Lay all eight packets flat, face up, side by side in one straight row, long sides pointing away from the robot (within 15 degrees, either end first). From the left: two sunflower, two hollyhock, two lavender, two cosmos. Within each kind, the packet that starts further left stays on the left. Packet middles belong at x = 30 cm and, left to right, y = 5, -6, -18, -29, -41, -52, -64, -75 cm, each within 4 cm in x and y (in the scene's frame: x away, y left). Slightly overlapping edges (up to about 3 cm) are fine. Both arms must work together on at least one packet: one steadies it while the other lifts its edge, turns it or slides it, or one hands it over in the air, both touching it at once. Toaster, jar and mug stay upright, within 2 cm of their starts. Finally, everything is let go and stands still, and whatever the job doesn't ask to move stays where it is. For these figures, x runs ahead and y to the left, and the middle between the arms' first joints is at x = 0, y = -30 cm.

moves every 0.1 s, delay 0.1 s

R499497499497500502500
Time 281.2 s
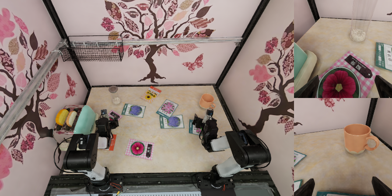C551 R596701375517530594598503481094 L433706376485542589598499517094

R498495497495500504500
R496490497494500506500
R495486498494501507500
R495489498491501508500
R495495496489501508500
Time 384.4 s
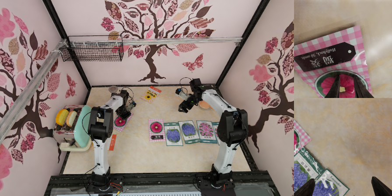C551 R562694389470592525563499578093 L463722379500600501574501433024

L518515490494497499500
L512510491496497499500
L509505492497498499500
L509497494500499498500
L509489496502499498500
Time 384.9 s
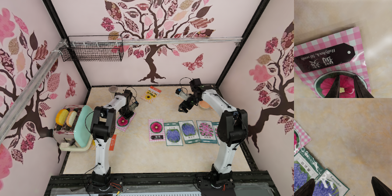C551 R562694389470592525563499578093 L466722379500600500576500435024

L508474497503499497500
L508459497503500497500
L507460498503500498500
L505465499504500499500
L504476495
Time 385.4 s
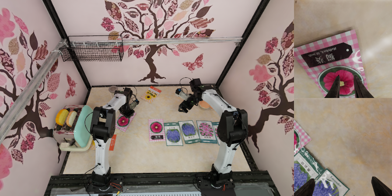C551 R562694389470592525563499578093 L467716381503600503576500435024

L503484493
L502486494
L502486496
L502487497
L501491498
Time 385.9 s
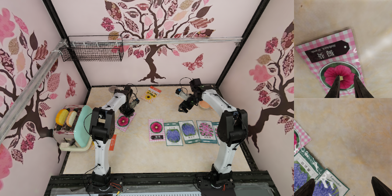C551 R562694389470592525563499578093 L468712379503600503575500434024

L500497498
L499502498
L499504498
L499504498
L499504499
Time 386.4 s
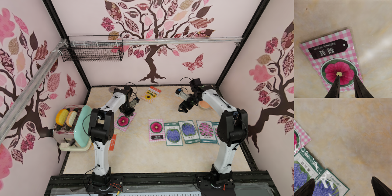C551 R562694389470592525563499578093 L468711379503600504576500435024

L499503499
L499503500
L499503500
L499502500
L499502501
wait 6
L498495504503493501507
L496488508506486503507
L494484511509480503510
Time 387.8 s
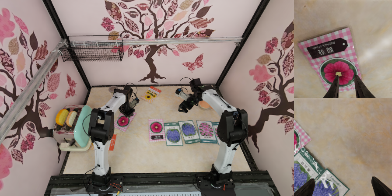C551 R562694389470592525563499578093 L468711379502600504578501438031

L493480514512477503506
L494478516514476503510
L493476516516475503507
L493478516516475502510
L492481515517475502507
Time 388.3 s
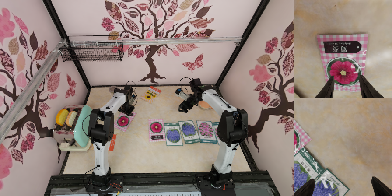C551 R562694389470592525563499578093 L465708383494599514592511462046

L492484516517475501510
L492485517518475501507
L492485518519475500510
L492485519520475499507
L492486519521475499510
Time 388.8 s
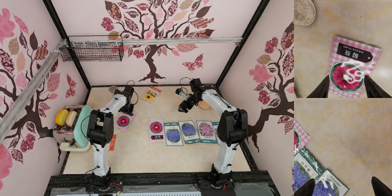C551 R562694389470592525563499578093 L462708388485596525598517491062

L492486520522475498507
L492488520523476498510
L492488521523476497507
L492489522524477497510
L492489523525477496507
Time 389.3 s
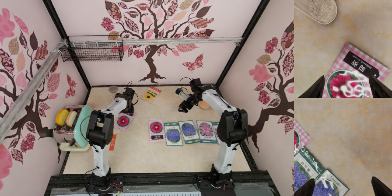C551 R562694389470592525563499578093 L458710392477590537597516521078

L492492522525478496510
L493491521524480496507
L495489520522483496500
L496488519519486497507
L496490517517489497507
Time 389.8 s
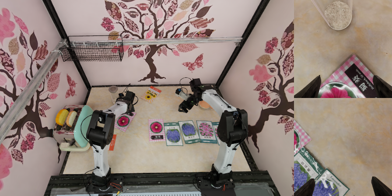C551 R562694389470592525563499578093 L456713396471583548590507543091

L496493514515490498500
L496497512514490498500
L496497512513491498500
L497496511511493499500
L498496508508495499500
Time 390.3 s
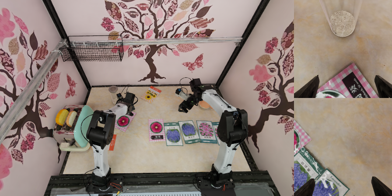C551 R562694389470592525563499578093 L454713399469577555586498551094

L498496506506496500500
L498497505505497501500
L498497504504498501500
L498498503503498501500
L499498503502498501500
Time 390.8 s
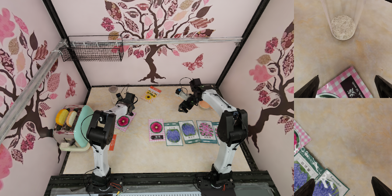C551 R562694389470592525563499578093 L454712400468576557585496553094

L499499502
hold
hold
hold
hold
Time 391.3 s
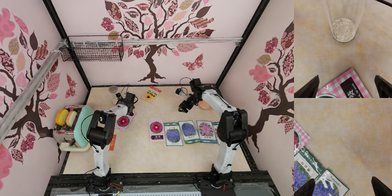C551 R562694389470592525563499578093 L454712401466574558584496554094

hold
hold
hold
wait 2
L501510500
L501522500498500500500
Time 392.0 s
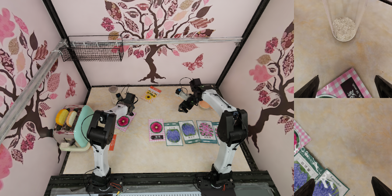C551 R562694389470592525563499578093 L454713401466575557584496554094

L500527498497500500500
L500529495495499500500
L500522494496499500500
L500517495
L499511490498500501500
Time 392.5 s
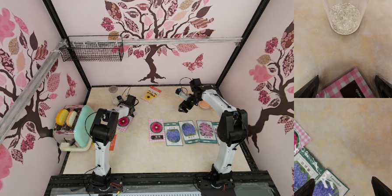C551 R562694389470592525563499578093 L454721400465577554583499555094

L498507484498499502500
L501507474497499502500
L503507466495499501500
L503507464492496499500
L501508466489493499500
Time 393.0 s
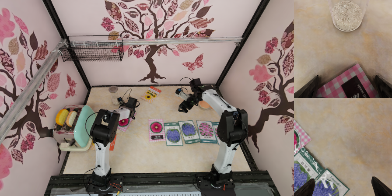C551 R562694389470592525563499578093 L455721397462574556582499557094

L500507469488491498500
L501507470487489496500
L502507469487489496500
L504508469487489495500
L507508470488489494500
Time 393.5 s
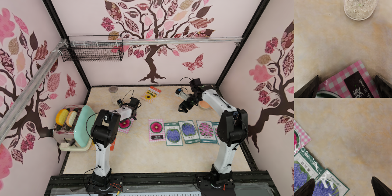C551 R562694389470592525563499578093 L455721391459579545574500567094

L509508470488488494500
L512508467488487493500
L514508463488487493500
L519507457488486493500
L522507452488485493500
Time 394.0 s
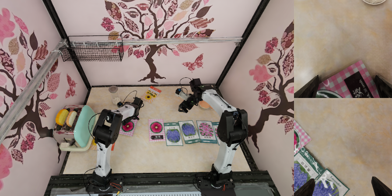C551 R562694389470592525563499578093 L461722384459585535564499577094

L526507450490486493500
L527506448491487494500
L528506447492489496500
L529505447493491497500
L527505451494493498500
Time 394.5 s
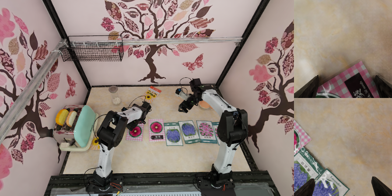C551 R562694389470592525563499578093 L473722372458586530556498583094

L522505457495494499500
L513505465495495498500
L506505472494495498500
L498502481495496498500
L494499486495497497500
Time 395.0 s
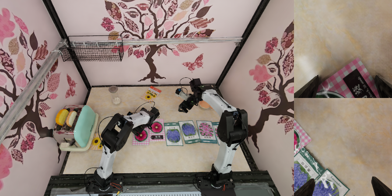C551 R562694389470592525563499578093 L480721366457585532554496584094

L493491490496499496500
L493484494499499495500
L494471495499500495500
L493458497500501496500
L493464495
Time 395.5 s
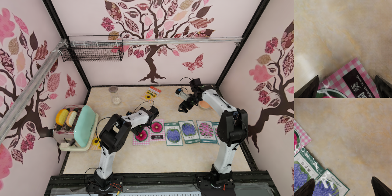C551 R562694389470592525563499578093 L480717367460586533553492585094

L494474493
L494486491496501500500
L493492490495501501500
L494492490496501500500
L494492491496501500500
